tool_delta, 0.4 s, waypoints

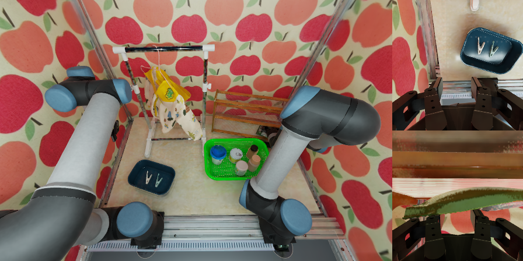R 500 833 739, 20 34 92, -98 1 21, 40. L -404 560 435, 1 97 -26, 100 0 1, 44. Camera 893, -1 76 65, 100 2 0

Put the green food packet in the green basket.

R504498493501501501500 L500500500500500500501
